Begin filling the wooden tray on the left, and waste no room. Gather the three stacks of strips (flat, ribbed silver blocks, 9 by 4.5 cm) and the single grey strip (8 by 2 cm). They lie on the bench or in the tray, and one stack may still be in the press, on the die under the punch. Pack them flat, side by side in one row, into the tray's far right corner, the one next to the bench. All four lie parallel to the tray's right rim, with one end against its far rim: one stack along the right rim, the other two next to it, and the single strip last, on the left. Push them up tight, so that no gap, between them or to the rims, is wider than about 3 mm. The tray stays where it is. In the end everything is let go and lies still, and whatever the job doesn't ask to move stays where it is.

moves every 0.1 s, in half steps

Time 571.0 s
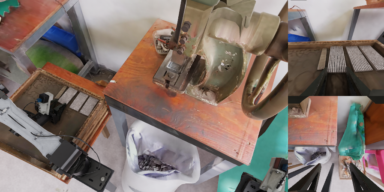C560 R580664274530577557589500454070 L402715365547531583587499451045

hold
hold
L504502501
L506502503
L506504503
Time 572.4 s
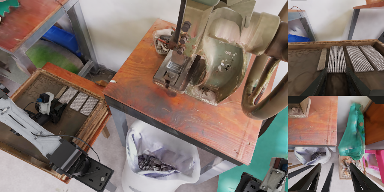C560 R580664274530577557589500454070 L403716366547530583587500450045

L503504500
L503504500
L503504500
L503504500
L503504500
L503504500
L503504500
L503504500
L503504500
L503504500
L504502499499502499514
L506500497499500499514
L504496499499500501510
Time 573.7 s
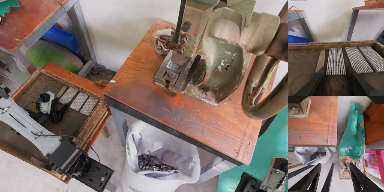C560 R580664274530577557589500454070 L404715366549530582586499449058

L499492493499498501500
L493482490501496501500
L490472490503496503500
L487464487503494506500
L482454487504494510500
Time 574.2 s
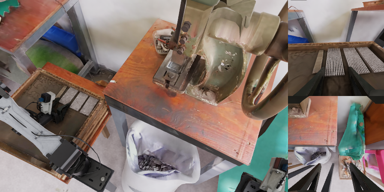C560 R580664274530577557589500454070 L406714365550529582586498449058

L477452500493492513500
L473456510486490517500
L467462521469486519488
L467466529459484521488
L460472542452482525482
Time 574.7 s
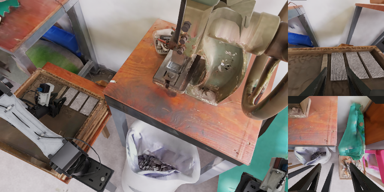C560 R580664274530577557589500454070 L404707370545543578587497451044

L450476546449480528487
L440488550449480533481
L430490551453480538486
L434490533467482532493
L440498522471482531488
